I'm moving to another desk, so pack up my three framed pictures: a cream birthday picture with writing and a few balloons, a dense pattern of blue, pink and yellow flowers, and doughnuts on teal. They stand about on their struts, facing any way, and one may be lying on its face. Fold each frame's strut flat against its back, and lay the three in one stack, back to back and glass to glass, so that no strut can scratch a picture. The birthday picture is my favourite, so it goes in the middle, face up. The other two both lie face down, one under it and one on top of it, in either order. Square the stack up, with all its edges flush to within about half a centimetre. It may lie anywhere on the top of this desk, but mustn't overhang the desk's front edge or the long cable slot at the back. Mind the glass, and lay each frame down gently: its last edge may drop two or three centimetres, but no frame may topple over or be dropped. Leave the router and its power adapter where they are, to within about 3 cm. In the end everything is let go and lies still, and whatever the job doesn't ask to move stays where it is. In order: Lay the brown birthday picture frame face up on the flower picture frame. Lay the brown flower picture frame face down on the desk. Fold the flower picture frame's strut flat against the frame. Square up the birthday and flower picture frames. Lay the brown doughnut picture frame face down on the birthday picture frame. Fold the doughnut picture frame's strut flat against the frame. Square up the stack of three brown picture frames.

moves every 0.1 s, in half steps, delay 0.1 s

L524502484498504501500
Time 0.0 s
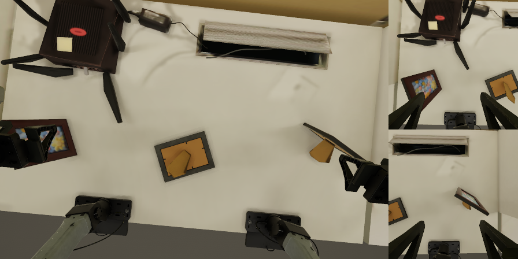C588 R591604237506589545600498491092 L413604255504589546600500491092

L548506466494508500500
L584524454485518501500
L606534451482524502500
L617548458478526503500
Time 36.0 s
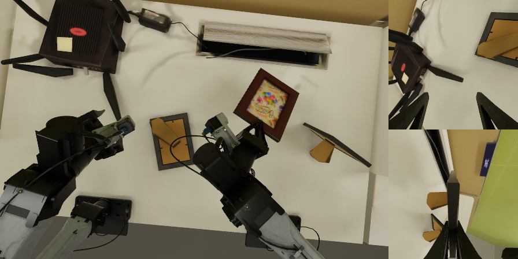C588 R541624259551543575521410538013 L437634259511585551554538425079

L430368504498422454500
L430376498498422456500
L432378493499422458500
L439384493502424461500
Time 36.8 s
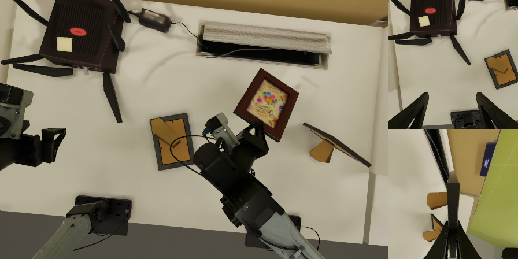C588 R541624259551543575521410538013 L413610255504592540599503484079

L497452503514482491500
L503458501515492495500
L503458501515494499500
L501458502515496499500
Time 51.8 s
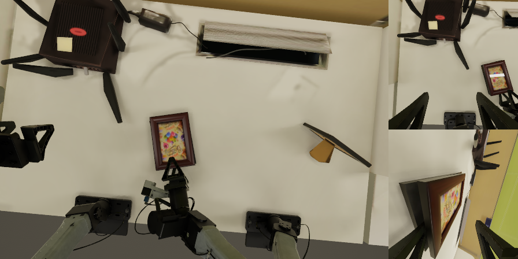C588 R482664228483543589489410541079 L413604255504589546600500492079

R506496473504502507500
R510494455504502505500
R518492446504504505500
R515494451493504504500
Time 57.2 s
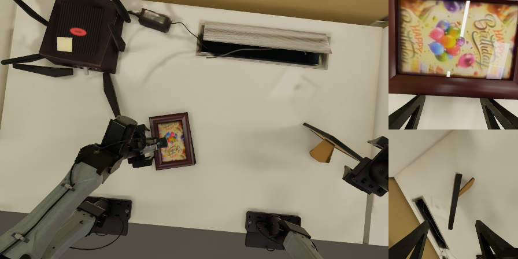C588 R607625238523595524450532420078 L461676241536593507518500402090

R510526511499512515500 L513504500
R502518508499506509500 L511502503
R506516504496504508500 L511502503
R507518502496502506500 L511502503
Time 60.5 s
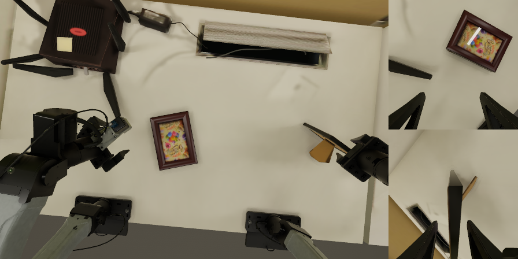C588 R609638241518596523444529423050 L440638249532592523567495426091

R496488501 L378352531511402507500
R498488501 L377356521513404506500
R498490501 L377366515512406505500
R498494501 L394400509508422504500
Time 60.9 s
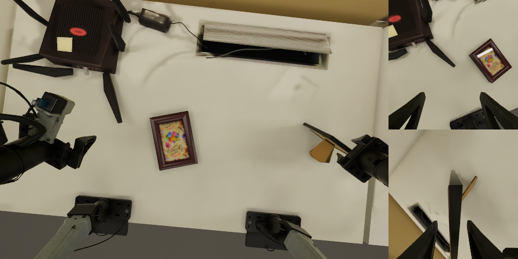C588 R609637241518595524444530423050 L424613254519589541593497464091

L410430508504436505500
L439468501500456506500
L456488495499472509500
L465498490497482509500
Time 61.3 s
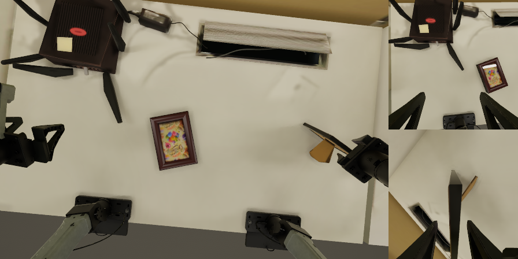C588 R609637241518595524443530423050 L417604256511588546599495485091

L467498490497486509500
L470498491497486511500
L472498490499488511500
L477498493499490511500
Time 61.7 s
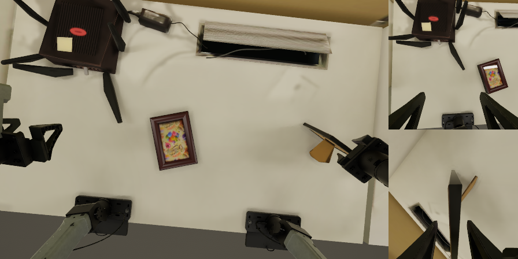C588 R609636241518595524443530423050 L415604256507589546599497489091

L483498493500494506500
L489496493
L496496495
L501496497
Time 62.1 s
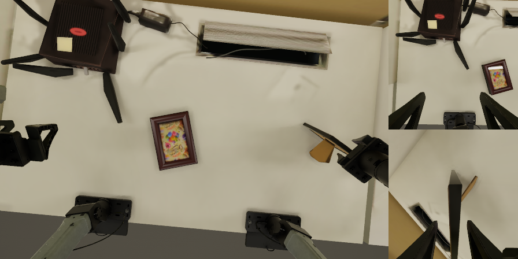C588 R609636241518595524443530423050 L413605255504589545600499492091

L501494497
L503496497
L502496499
hold
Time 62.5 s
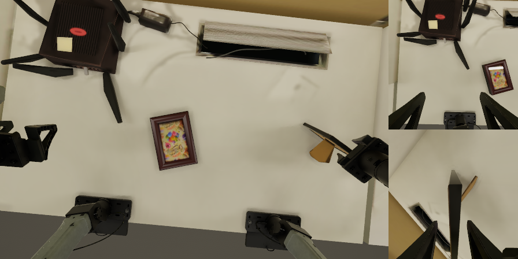C588 R609636241518595524443530423050 L413604255504589546600500492091

hold
hold
R500500500500500500460
R500500500500500500460
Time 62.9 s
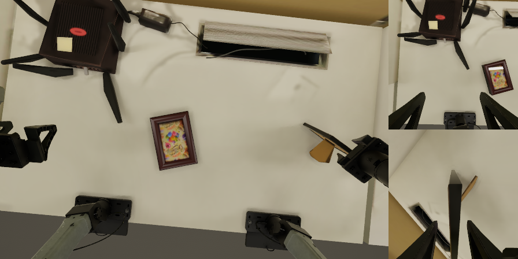C588 R609636241518595524443530423020 L413604255504589546600500492091

R500500500500500500472
R501500502500500500487
R500500500500500500488
R500498500500500500488
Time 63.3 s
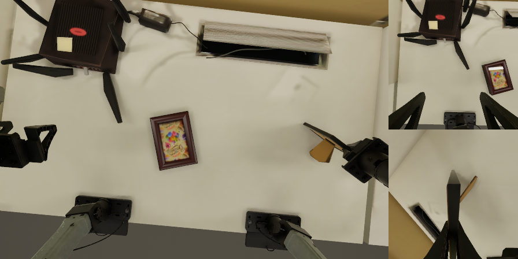C588 R609637241518595524443530423013 L413604255504589546600500492091

R500500500
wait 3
R485484501503486489490
R473470500504472480490
R454454500503452465490
R450452495502440455490
R446464495496432449490
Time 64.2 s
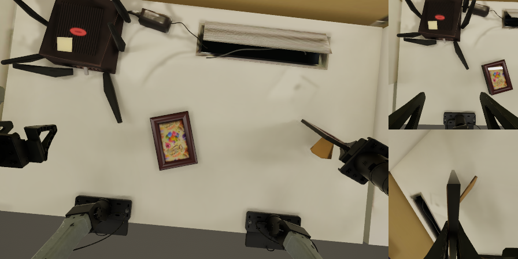C588 R600629242523591534465540415013 L413604255504589546600499492091

R450476495493430446490
R451488499490430442490
R452494501489430440490
R453500505487430441490
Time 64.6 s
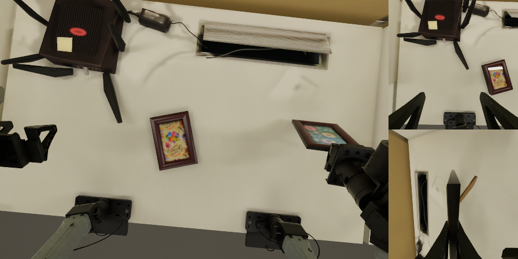C588 R587624243528585545511543411013 L413604255504589546600499492091

R454502507486430439490
R453508509486430439490
R449510510486430437490
R448510509488430437490
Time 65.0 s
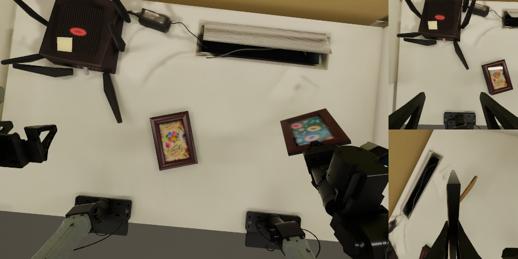C588 R574624245528580553556531423013 L413604255504589546600499492091

R446510509490430436490
R444510508492432435490
R444510508493432433490
R441510507495434432490
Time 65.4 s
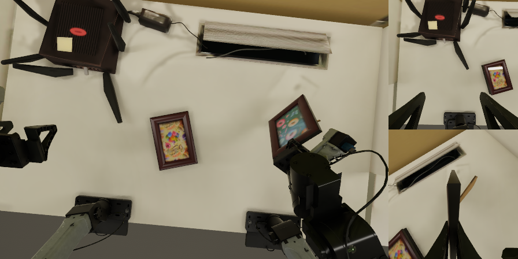C588 R560625246524574562587511453013 L413604255504589546600499492091

R441510505496434430490
R435512502498436429490
R434512503499436427490
R430512500503438425490
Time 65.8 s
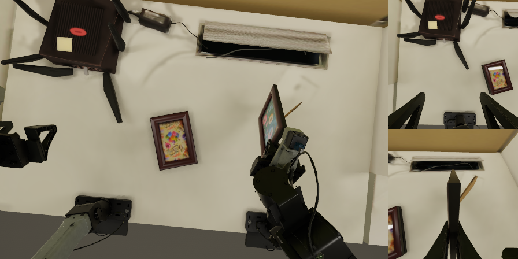C588 R545624246518567572598485490013 L413604255504589546600499492091

R429510496505438425490
R426510493509438424490
R425510491513440422490
R420512486514442422490
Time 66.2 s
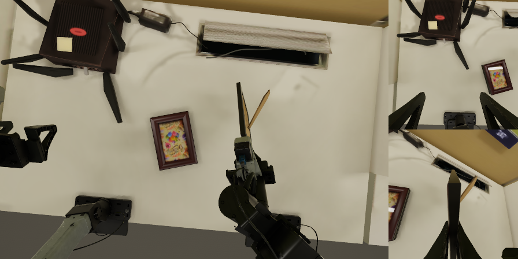C588 R529624244507559580587457524013 L413604255504589546600499492091

R419516482516442421490
R413522480518444420490
R410528477520444418490
R405542472521446417490
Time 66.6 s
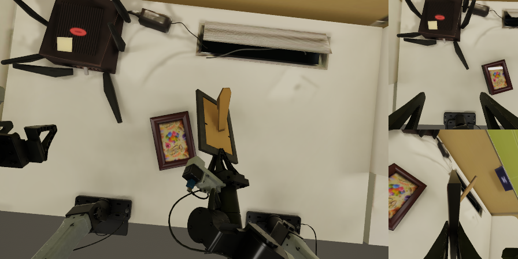C588 R510624239494551586556431545013 L413604255504589546600499492091

R402552469521446417490
R403572466521450417490
R405586466521452417490
R434582477518466433490
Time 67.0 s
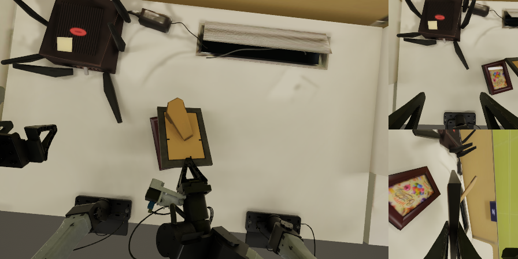C588 R489634232482547586513414549013 L413604255504589546600499492091

R464570486515478449490
R494556502513492468490
R508558506512500479490
R519550506509504482490
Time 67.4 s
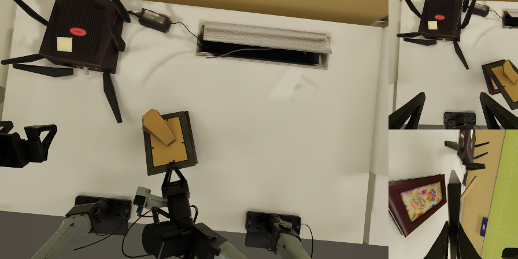C588 R482643229479546586493411546013 L413604255504589546600499492091

R521538506507504483490
R517520507507506489490
R515514506506506492490
R517516507506506492490
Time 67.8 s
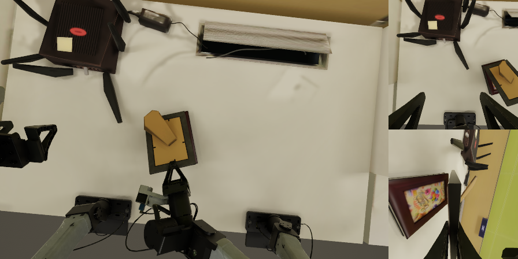C588 R483645229480547586491412546013 L413604255504589546600499492091

R515516506506506492490
R515516506506506492490
R510512505504504494490
R507504502
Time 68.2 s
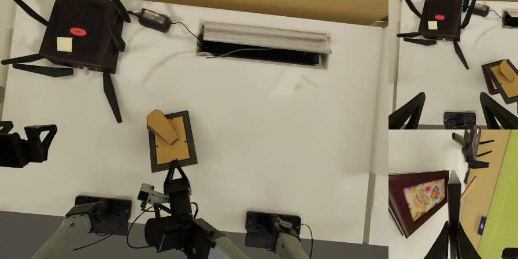C588 R484647230483545588489411544013 L413604255504589546600499492091

hold
hold
hold
hold
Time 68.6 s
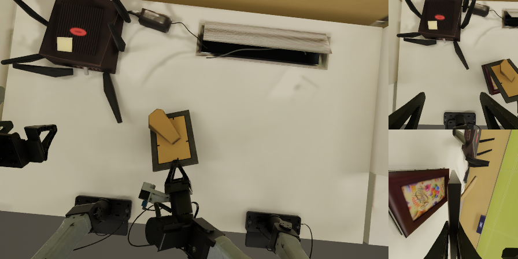C588 R485647230484545588488411543013 L413604255504589546600499492091

hold
R496512501
R493526504
R495534504
R501536502499500498490
R503522501
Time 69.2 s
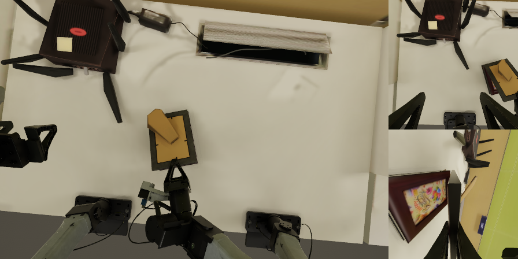C588 R484650230483544588490410542013 L413604255504589546600499492091

R501512502
R501510502
R500510500
R502510499
R502510499
R500510500
R500510500
R500508500
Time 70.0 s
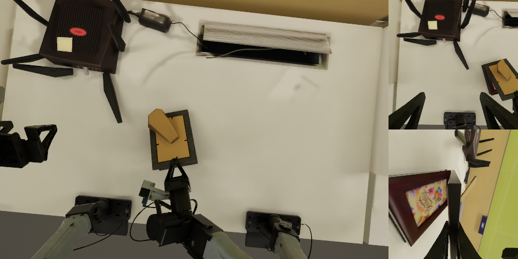C588 R484651231483543589491410542013 L413604255504589546600499492091

R500506500
R500508500
R499506498
R499506498
R499506498
R499506498
R499506498
R499506498
R499506498
R499506498
R499506496497498499540
R501508496497498499540
R499506496500500500540
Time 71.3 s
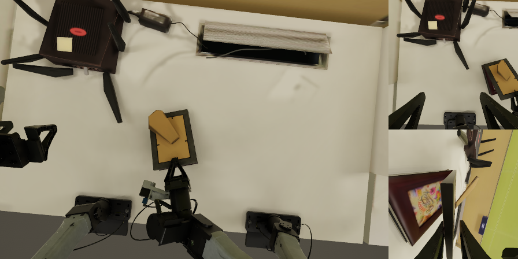C588 R484654230483546587487411544055 L413604255504589546600499492091

R499492498504502505529
R499496498504502507520
R498502494504502507506
R496508495504502507500
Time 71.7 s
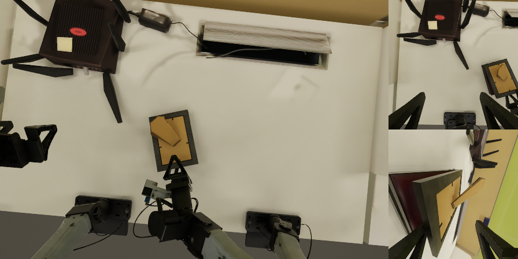C588 R485658229484546587486412544078 L413604255504589546600499492091

R494512496504502507500
R495506497505504509500
R496502499505504509500
R498492488505504509500
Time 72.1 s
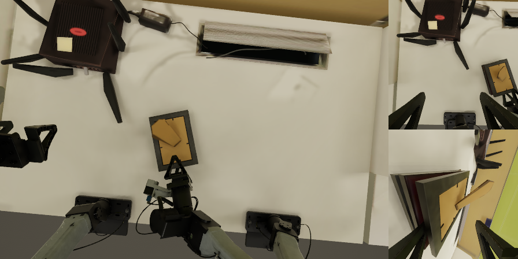C588 R484661229483546587487411544079 L413604255504589546600499492091

R503492478504502507500
R509492457504502505500
R513490443504502505500
R511488450493502504500
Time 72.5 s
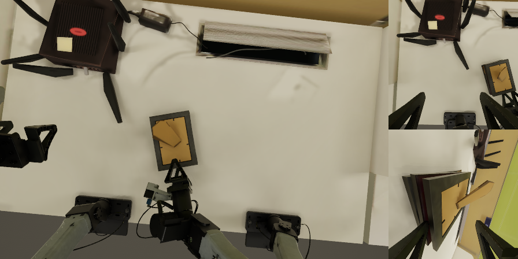C588 R486663223484546587484412544078 L413604255504589546600499492091

R505480465484504509500
R490462489490508520500
R470446499495506531500
R467440502502504531500
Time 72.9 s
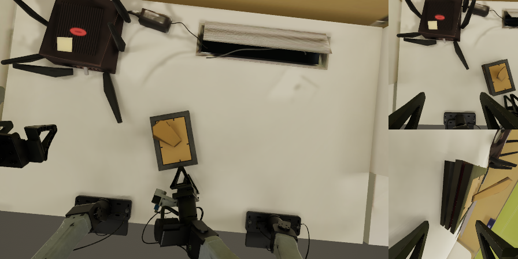C588 R490667218489554583478417551078 L413604255504589546600499492091

R474444504504504526500
R474446504506504523500
R474446504505502522500
R478452505504502518500
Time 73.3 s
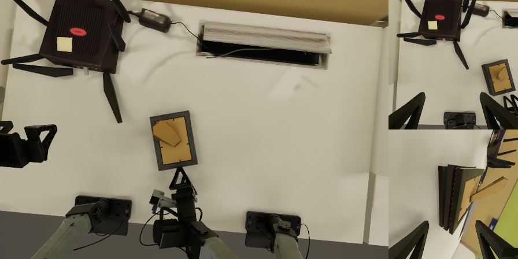C588 R488663219486553583485415551078 L413604255504589546600499492091

R488470502504502511500
R494488502
hold
hold
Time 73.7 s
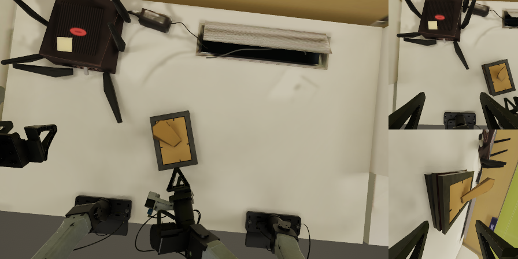C588 R486661219484552584488415551078 L413604255504589546600499492091

R504470494503496501500
R506444485501492504500
R503418501498490501500
R496412520495490497500
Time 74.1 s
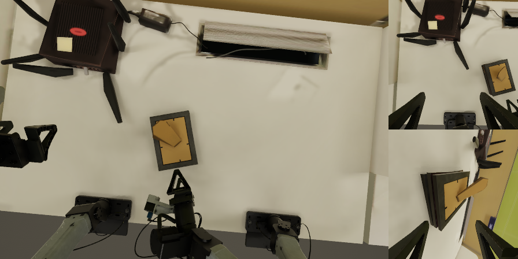C588 R487653218481551584489414550078 L413604255504589546600499492091

R477426564484488490500
R466442604476488485500
R456474628469482481500
R445512629463474476500
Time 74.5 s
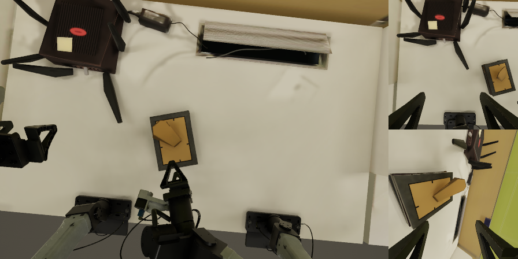C588 R482635233481556581490417555078 L413604255504589546600499492091

R444554624463470476500
R444564617465468482500
R447572589475474487500
R449576563482478491500
